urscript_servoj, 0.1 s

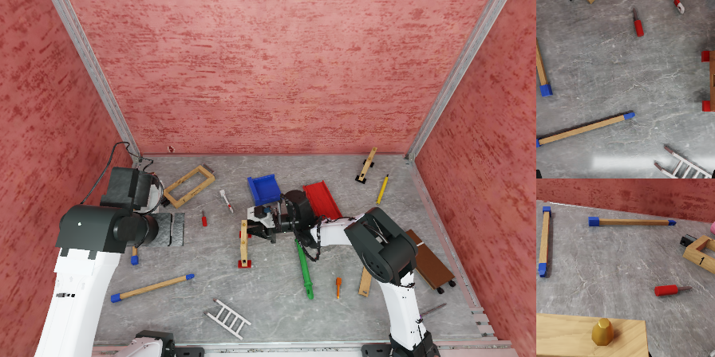R joints 36 125 68 35 -50 -26, 347 106 99, 3 97 -25, 99 1 15, 20. L joints -7 65 88 -85 -3 -7, 224 288 303, 46 0 -89, 1 -100 1, 94. Camera -101 51 885, 63 -2 -77, -1 -100 1
servoj([0.6267, 2.1758, 1.1807, 0.6087, -0.8706, -0.4595]) # right
rq_move(202) # right
servoj([-0.1143, 1.1316, 1.5361, -1.4873, -0.0491, -0.1185]) # left
rq_move(0) # left

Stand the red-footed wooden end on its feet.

servoj([0.6236, 2.2228, 1.1640, 0.6556, -0.8706, -0.4715]) # right
rq_move(255) # right
